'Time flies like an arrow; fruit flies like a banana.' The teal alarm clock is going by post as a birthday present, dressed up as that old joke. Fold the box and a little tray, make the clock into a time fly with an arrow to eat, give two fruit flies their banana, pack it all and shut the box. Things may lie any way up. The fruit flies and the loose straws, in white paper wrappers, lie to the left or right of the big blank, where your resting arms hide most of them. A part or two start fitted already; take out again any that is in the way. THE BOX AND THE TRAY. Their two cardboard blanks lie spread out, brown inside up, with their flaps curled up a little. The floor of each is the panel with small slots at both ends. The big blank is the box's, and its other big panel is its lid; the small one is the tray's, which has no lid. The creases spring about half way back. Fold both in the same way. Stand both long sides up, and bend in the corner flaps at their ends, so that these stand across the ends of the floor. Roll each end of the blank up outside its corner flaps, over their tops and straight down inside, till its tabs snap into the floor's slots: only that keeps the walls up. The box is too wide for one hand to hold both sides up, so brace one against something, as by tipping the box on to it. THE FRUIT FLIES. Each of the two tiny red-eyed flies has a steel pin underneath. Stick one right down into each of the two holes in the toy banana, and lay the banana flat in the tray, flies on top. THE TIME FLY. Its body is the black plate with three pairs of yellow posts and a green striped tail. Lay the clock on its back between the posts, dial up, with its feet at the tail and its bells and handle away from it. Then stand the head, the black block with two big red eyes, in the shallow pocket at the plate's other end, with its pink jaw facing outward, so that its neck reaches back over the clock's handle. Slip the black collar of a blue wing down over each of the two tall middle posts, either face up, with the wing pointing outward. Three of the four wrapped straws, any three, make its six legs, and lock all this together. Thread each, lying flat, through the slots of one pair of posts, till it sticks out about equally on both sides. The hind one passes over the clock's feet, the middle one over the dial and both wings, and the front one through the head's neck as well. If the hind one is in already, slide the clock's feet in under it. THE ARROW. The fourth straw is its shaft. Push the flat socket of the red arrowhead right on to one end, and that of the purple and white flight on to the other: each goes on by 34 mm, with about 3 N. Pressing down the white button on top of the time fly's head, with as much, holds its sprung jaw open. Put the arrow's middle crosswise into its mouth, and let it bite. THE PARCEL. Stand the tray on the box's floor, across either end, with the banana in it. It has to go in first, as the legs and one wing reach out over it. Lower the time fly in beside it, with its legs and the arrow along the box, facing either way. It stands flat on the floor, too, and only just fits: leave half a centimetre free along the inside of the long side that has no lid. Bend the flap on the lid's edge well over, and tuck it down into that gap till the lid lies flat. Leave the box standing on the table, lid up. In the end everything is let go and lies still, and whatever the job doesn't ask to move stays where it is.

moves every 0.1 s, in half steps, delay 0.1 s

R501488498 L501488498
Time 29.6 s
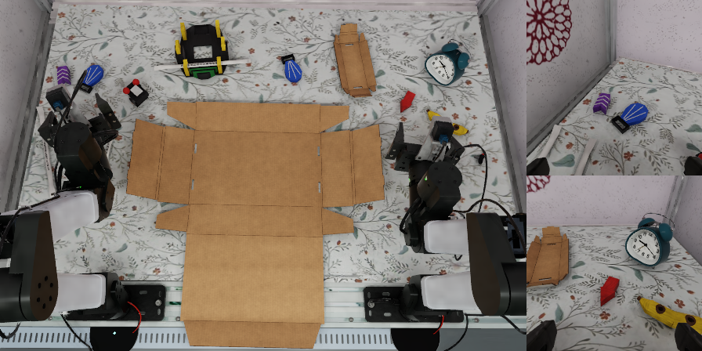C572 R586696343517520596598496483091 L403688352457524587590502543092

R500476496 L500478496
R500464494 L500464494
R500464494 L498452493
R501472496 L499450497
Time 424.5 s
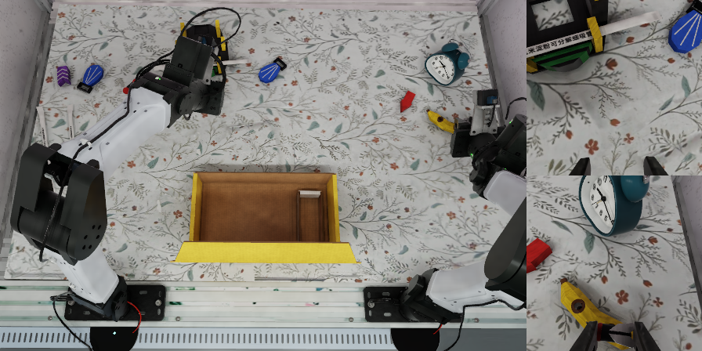C572 R614705352506557582599486503029 L472699364519585549597493475036

R502510501501498498500
R503518499
R501518498
R501520498498498499500
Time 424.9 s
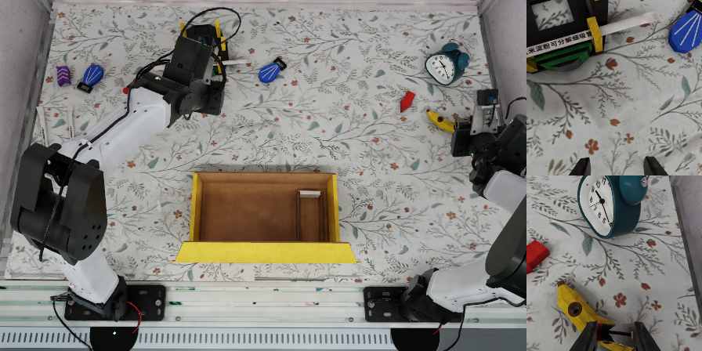C572 R614706353506556583599485503029 L472699364519585549597493475036

R499520497
R501518498
R499514497
R499508497
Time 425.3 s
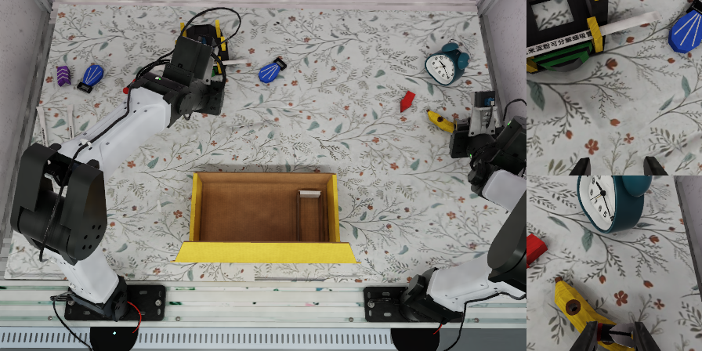C572 R615708353506556582599484504029 L472699364519585549597493475036

R499506497
R500506496
R500508496
R498508495
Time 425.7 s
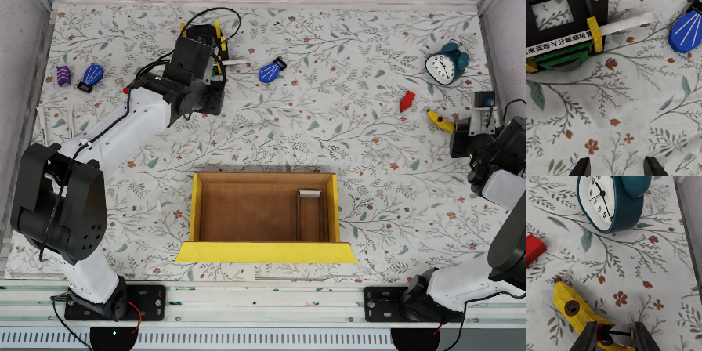C572 R615708353506556583599484504029 L472699364519585549597493475036

R498508495
R497508497
R497508497
R499508497
R499508497
R497508497
R497506497
R497506497
R497506497
R497506497
R497506497
R499506497
R499504497
hold
R500506500
R500510500
R500512500
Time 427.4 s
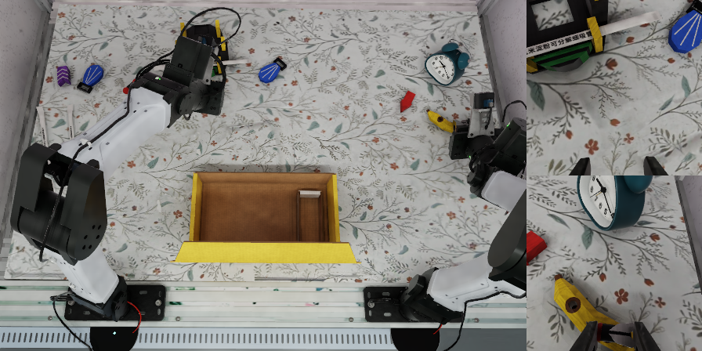C572 R615709352506556583599484504029 L472699364519585549597493475036

R498514499
R500512500
R500512500
R500508500
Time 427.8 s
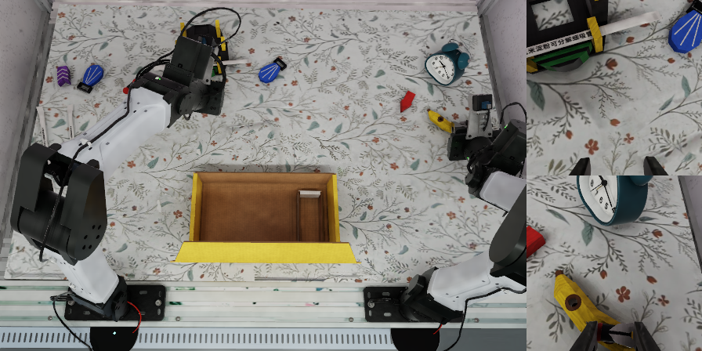C572 R614711352506556582599484504029 L472699364519585549597493475036

R500504500
hold
hold
hold
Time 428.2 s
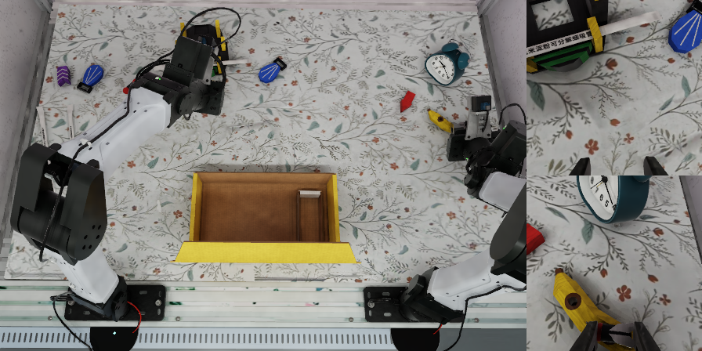C572 R614711352506556582599484504029 L472699364519585549597493475036

R500502500498500499504
hold
R500502500500500500514
R500502500500500500508
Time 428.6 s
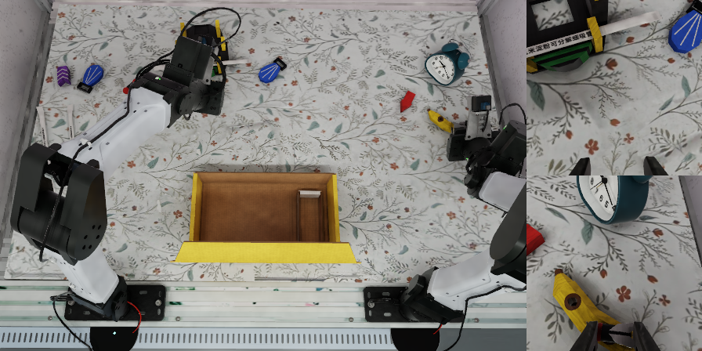C572 R614711352506556583599484504031 L472699364519585549597493475036

hold
hold
hold
hold
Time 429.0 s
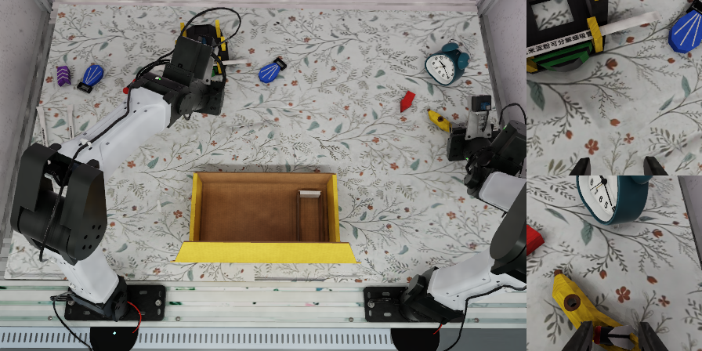C572 R615711352506556583599484504037 L472699364519585549597493475036

R499494497
R498486499
R499476497
R499466497
R499446491
R501432485
R505432487500498496500
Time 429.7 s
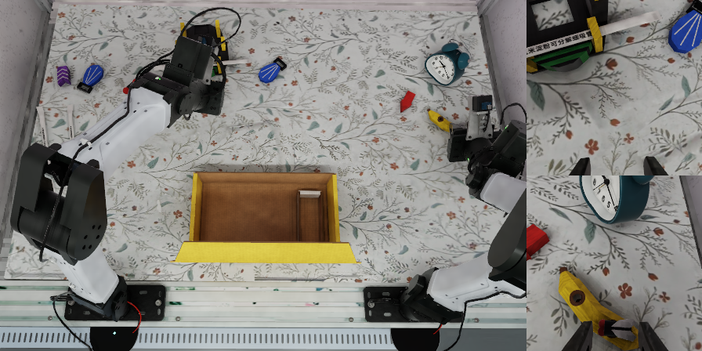C572 R614709351505557582599485504037 L472699364519585549597493475036

R507438492494496493500
R505448498488494491500
R505450498486494491500
R510462491479490483500
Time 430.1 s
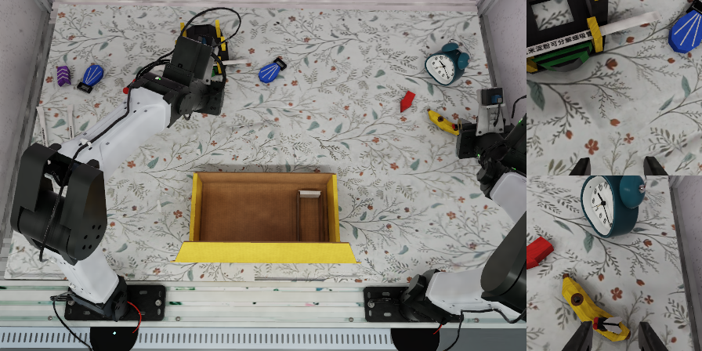C572 R615701350506558582598482506037 L472699364519585549597493475036

R513474488471488476500
R519486484465484469500
R520496480459484467500
R518504475457482467500
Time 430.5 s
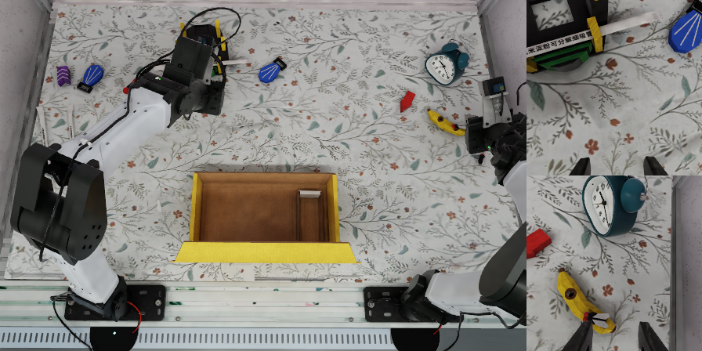C572 R616696350506564576596475514037 L472699364519585549597493475036

R517512472454480468500
R514518469452478469500
R511516470452476469500
R509512469451474471500
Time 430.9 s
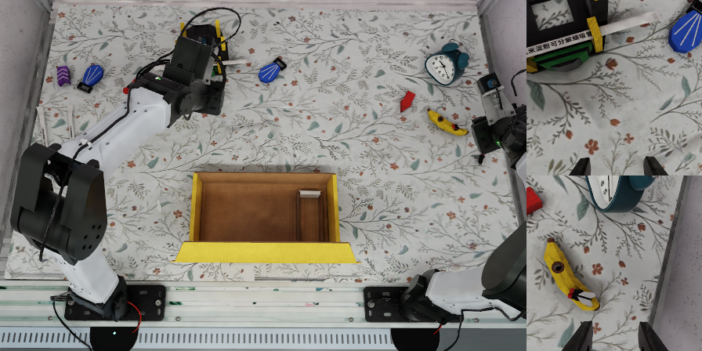C572 R620697348510577563588463530037 L472699364519585549597493475036

R510508467453472472500
R511506466452470473500
R508506462452470473500
R506506462452468475500
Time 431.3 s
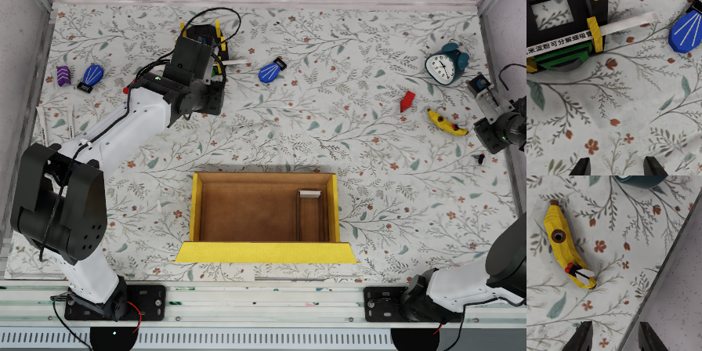C572 R622697346513585551579460547037 L472699364519585549597493475036

R505506459451466477500
R507506460452466480500
R506504457452466480500
R504502456451464482500
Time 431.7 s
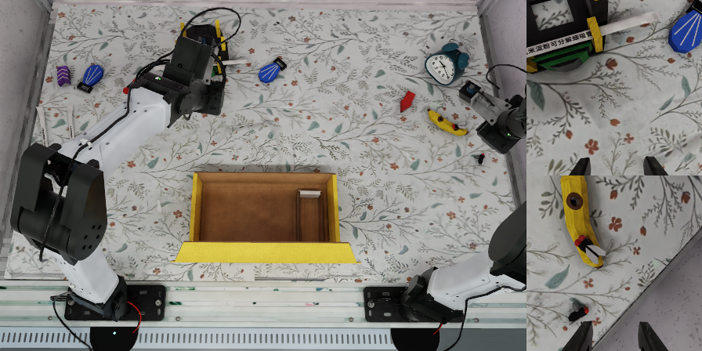C572 R624699344516593534564464567037 L472699364519585549597493475036

R502500454451462483500
R504500455450462485500
R505500453450462485500
R503502452449462487500
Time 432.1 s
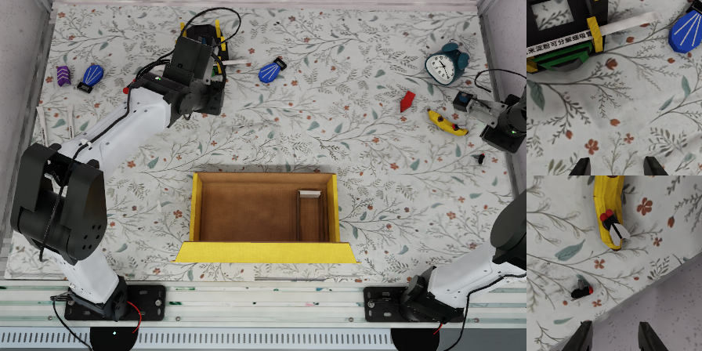C572 R626700341519596520549473583037 L472699364519585549597493475036

R501504451449460487500
R500510455457468490500
R498512461465474491500
R498510467472482494500
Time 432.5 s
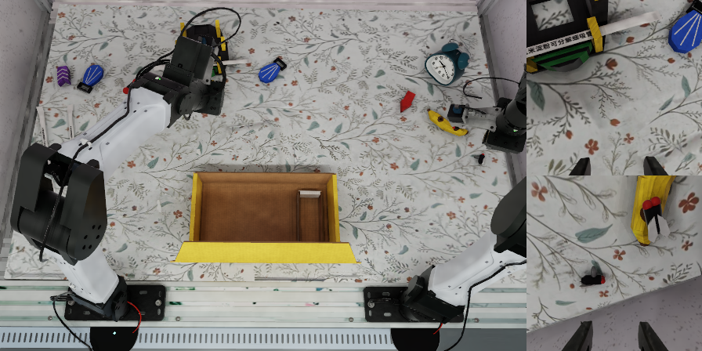C572 R627702338521598507534486593037 L472699364519585549597493475036

R498510471477486493500
R496514471476488495500
R496516471476488495500
R496518471478488496500
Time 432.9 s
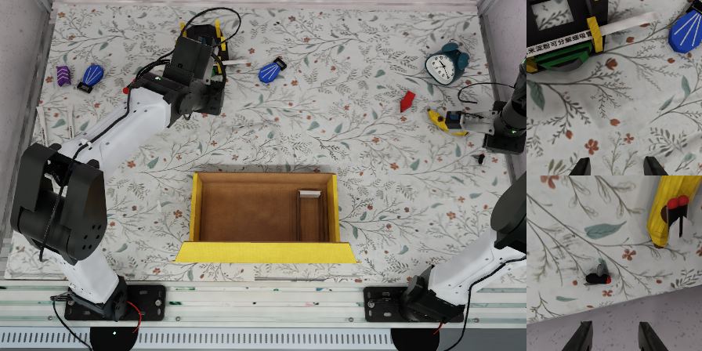C572 R627704337523597503528491596037 L472699364519585549597493475036

R494512472480492497500
R495506474484494498500
R494502476485496499500
R494500476485496499500
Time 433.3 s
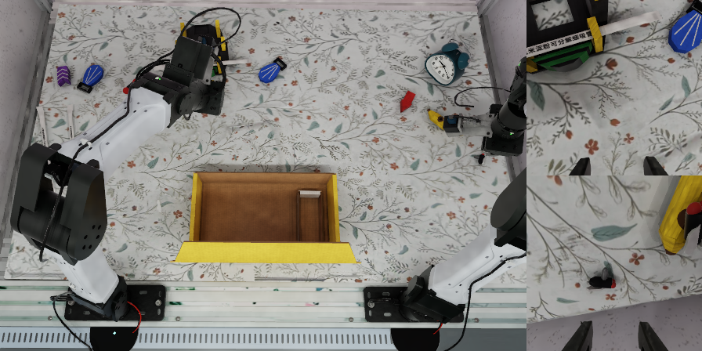C572 R628706336524597500525493597037 L472699364519585549597493475036

R493500478485496499500
R493500478485496499500
R494500476485498499500
R493500478485498499500
R493500478485498499500
R493500478486498497500
R493498478486498497500
R493498478488498498500
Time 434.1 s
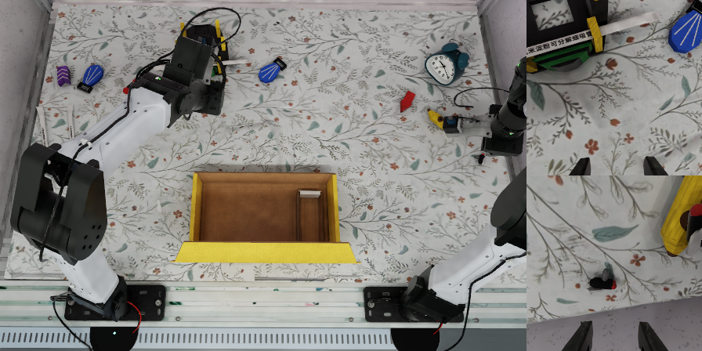C572 R628706336524597500524494597037 L472699364519585549597493475036

R493498478487498499500
R494498476487498499500
R494498476487498499500
R494498476487498499500
R494498476487498499500
R494498476487498499500
R494498476487498499500
R493498478487498499500
R494498483490498498500
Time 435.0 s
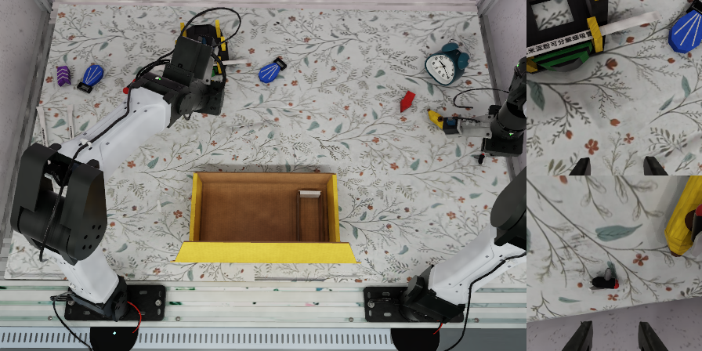C572 R627706335524597498524496597037 L472699364519585549597493475036

R495498490494498500500
R497498492
R498498495
R498498495
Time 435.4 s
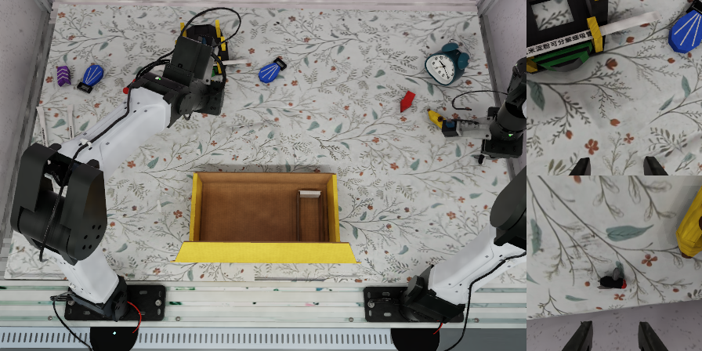C572 R627706334524597496523498597037 L472699364519585549597493475036

R498498495
R498498495
R498498495
R498498495
R498498495
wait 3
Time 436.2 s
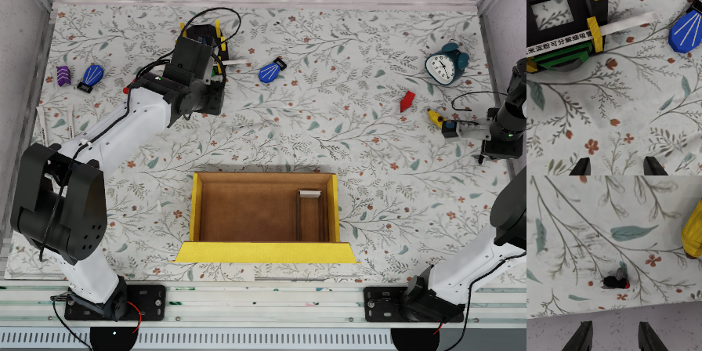C572 R627706333524597495523499597037 L472699364519585549597493475036

hold
R503518499
R507534498
R506534500
R512534507
R514534509
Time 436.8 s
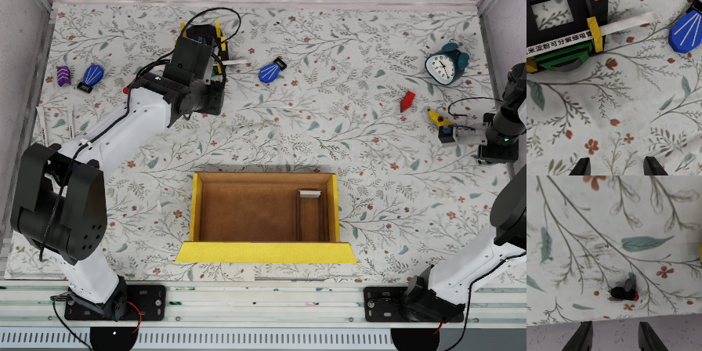C572 R626709332524597494523501597037 L472699364519585549597493475036

R514536508
R512534507
R514526508
R514524508
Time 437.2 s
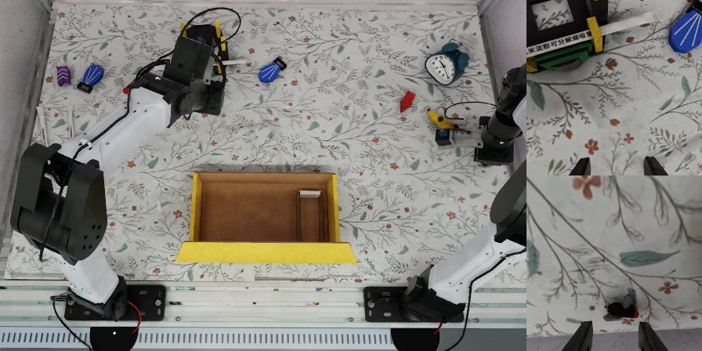C572 R626713332524597494522501598037 L472699364519585549597493475036

R516524504
R516526502
R516526502
R514520503
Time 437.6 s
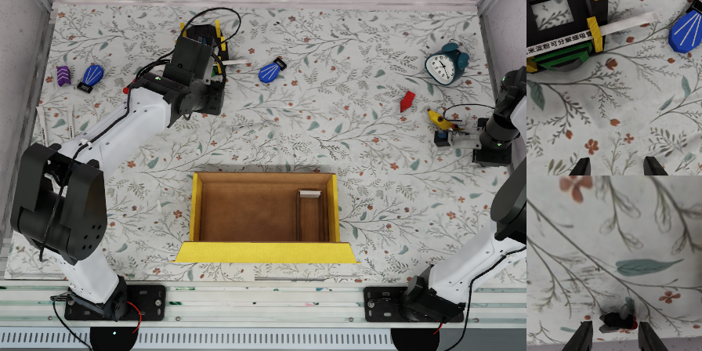C572 R627716333524597495521500598037 L472699364519585549597493475036

R512514502
R512510502
R512508502
R511508500
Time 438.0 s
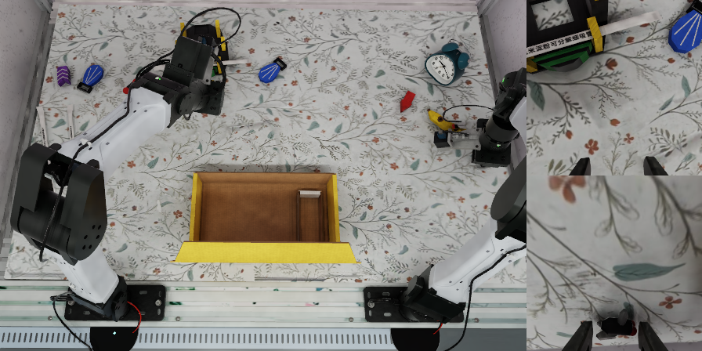C572 R627717333524597495521499598037 L472699364519585549597493475036

R511508500
R511510500
R511510500
R511508500
R511508500
R511508500
R511508500
R511508500
R508508501
R506506502
R501504503
hold
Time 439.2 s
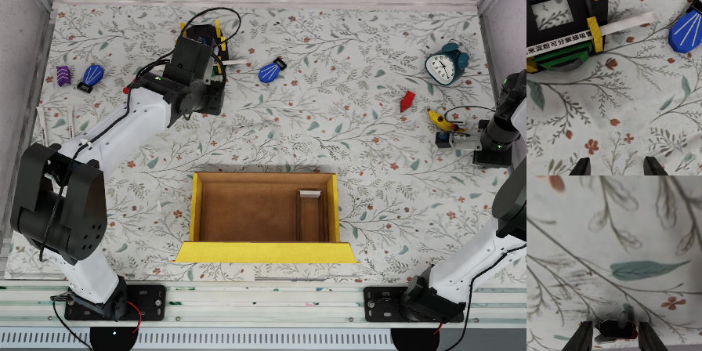C572 R629718333524597495523499597037 L472699364519585549597493475036

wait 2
R500500500498500499495
R500500500498500499495
R500500500498500499495
R499500502500500500495
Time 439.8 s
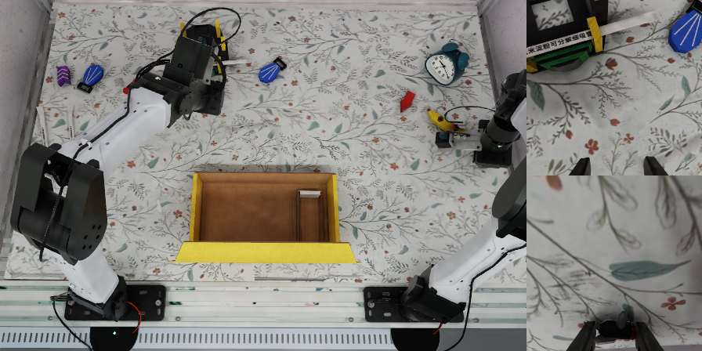C572 R629718333525597495523499597032 L472699364519585549597493475036

R499500502500500500495
R499500502500500500495
R499500502500500500495
R499500502500500500495
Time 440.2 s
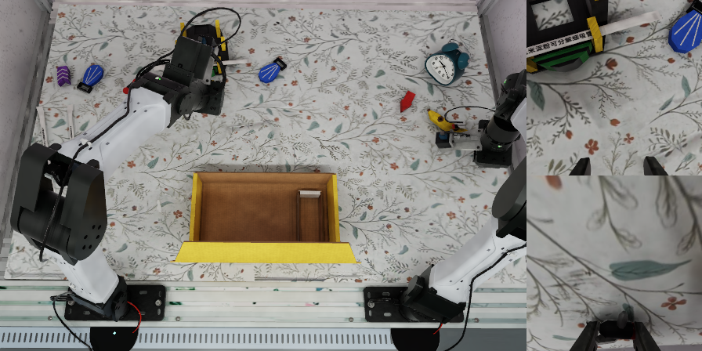C572 R629718333525597495523499597029 L472699364519585549597493475036

R499500502500500500509
hold
hold
hold
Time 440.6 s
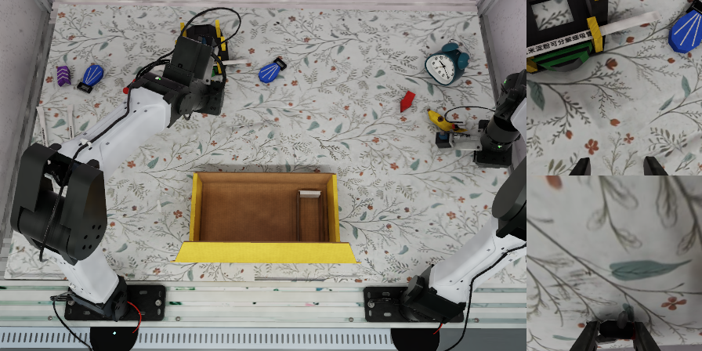C572 R629718333525597495523499597030 L472699364519585549597493475036

R488458504500504500490
R478416507499508502490
R455410513501518503490
R428422515503524503490
R409442508502530505490
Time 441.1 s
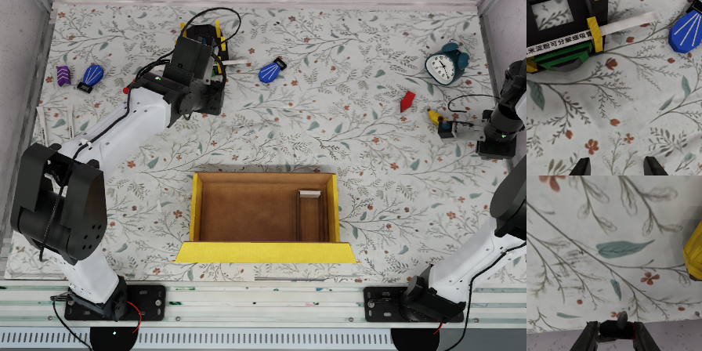C572 R626711336524597494526500596029 L472699364519585549597493475036

R402452506502534505490
R407454510505540504490
R408460512507542505490
R405466509505544504490
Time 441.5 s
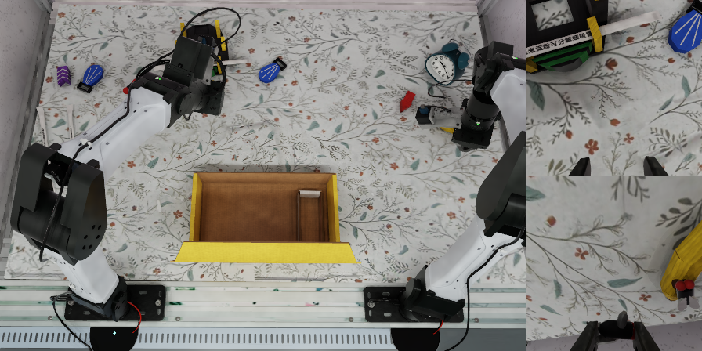C572 R612706338523597490538500593029 L472699364519585549597493475036

R402472504502546505490
R401478501500546504490
R431486495499536504490
R432486493499536504490
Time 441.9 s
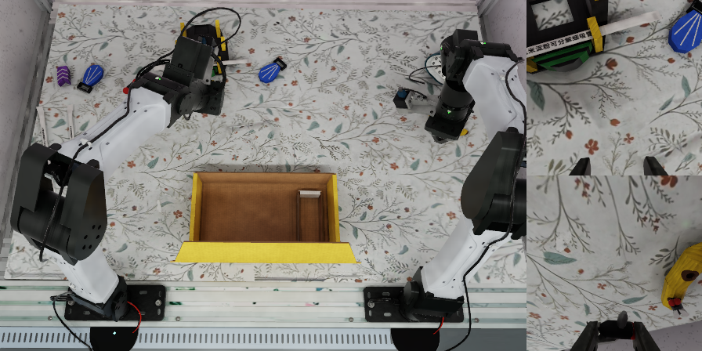C572 R600703341522597489551498586029 L472699364519585549597493475036

R423484494497538503490
R411480498497540501490
R406506499499538502490
R420530491497534503490
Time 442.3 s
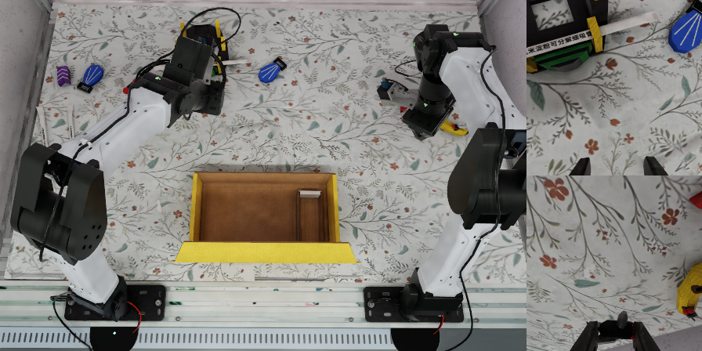C572 R587702342521597485564498577029 L472699364519585549597493475036

R442540489497532503490
R467546490497524503490
R481544493500516504490
R489538496502510505490
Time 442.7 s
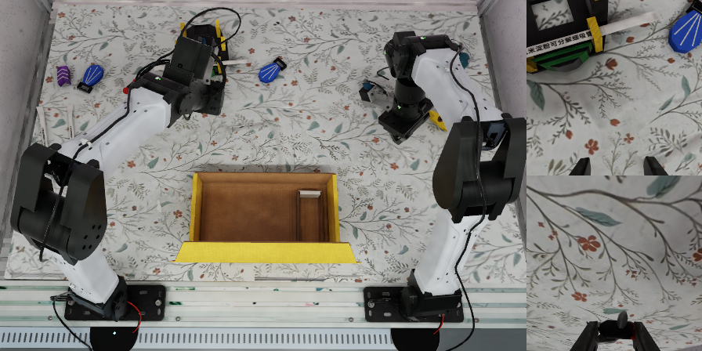C572 R579708341520596481572499569029 L472699364519585549597493475036

R489532500504508506490
R490526503505506504490
R490524503503504503490
R491518501
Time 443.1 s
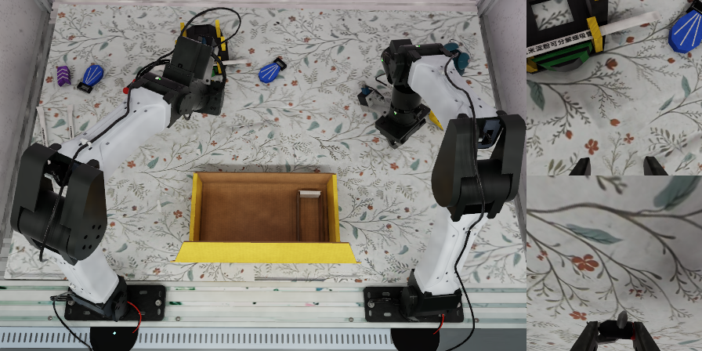C572 R579713341520596481574498567029 L472699364519585549597493475036

R492518499
R493518497
R493518495
R493514497
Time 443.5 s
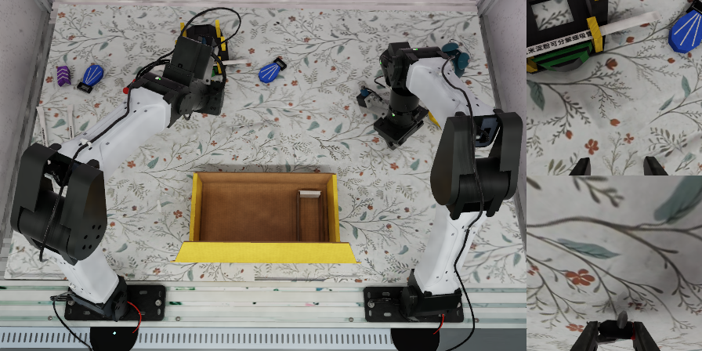C572 R579716342520596481574498567029 L472699364519585549597493475036

R493510497
R493504497
R493502495
R493502495
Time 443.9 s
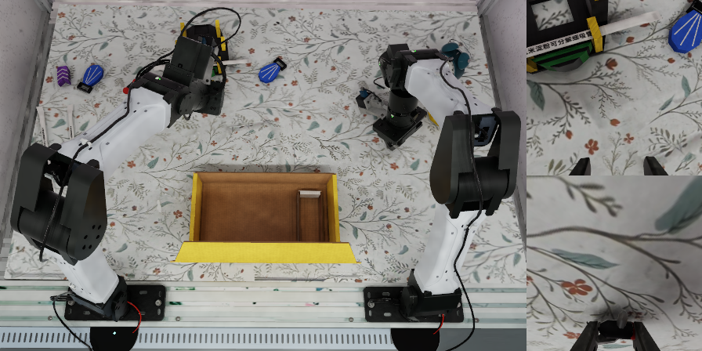C572 R579717342520596481574498567029 L472699364519585549597493475036

R492502493
R491500495
R492502493
R494500493500502504514
R494500493500502504510
R491500495500502504507
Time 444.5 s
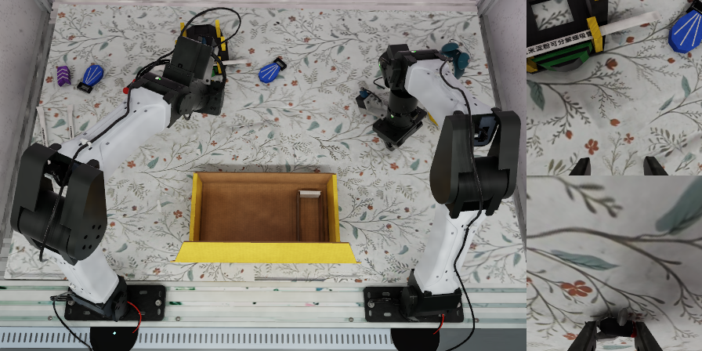C572 R579718342520596481574498567035 L472699364519585549597493475036

R491498496
R491498496
R493498495
R493498495
R493498495
R491498495
R491498495
R493498497
R493496497
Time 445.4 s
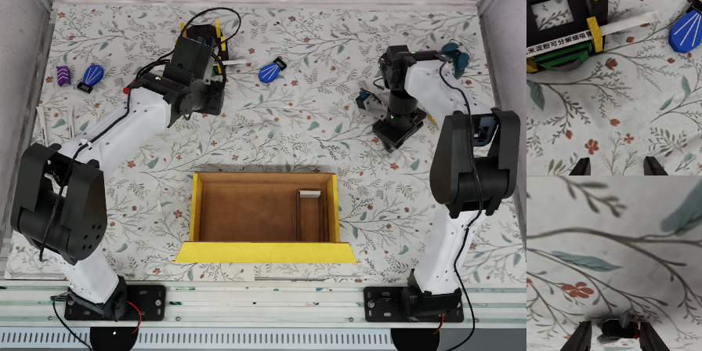C572 R578718341519596481575498567039 L472699364519585549597493475036

R493496497
R493496497
R493496497
R493496497
R493496497
R494496498
R494496498
R494496498
R496496499
R496496499
R496496499
R496496499
R496496499
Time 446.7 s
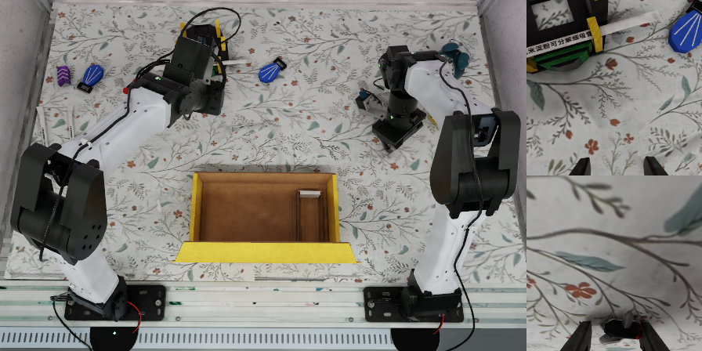C572 R578718341518596481575499566039 L472699364519585549597493475036

R498496499
hold
hold
R499496502
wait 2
R496468505
R492440510
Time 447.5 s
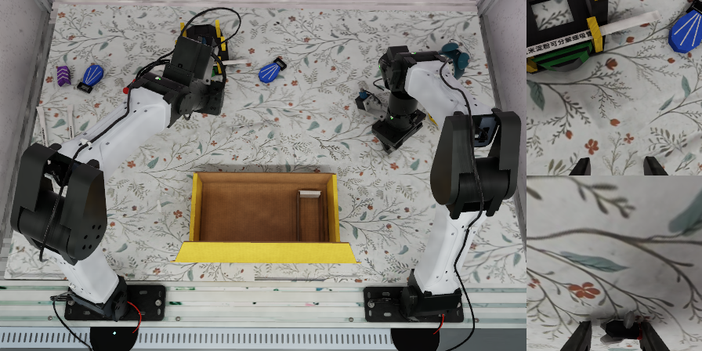C572 R578718341517597481575500566039 L472699364519585549597493475036

R493410512505500504500
R498390512512502509500
R504410501519504518500
R508438495524506526500
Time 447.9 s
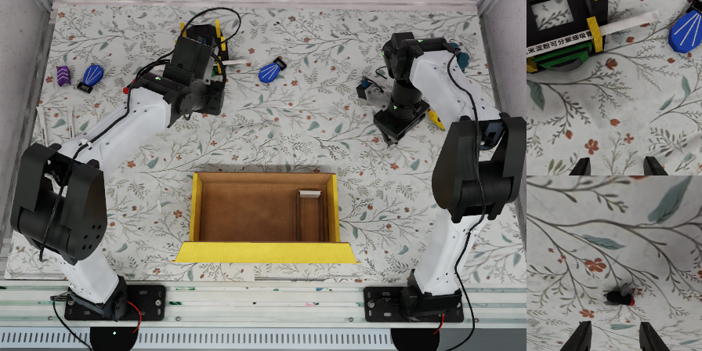C572 R575708343513598485576500565039 L472699364519585549597493475036

R515468495528508532500
R516490502533508536500
R510496514540504536500
R506494524546502537500
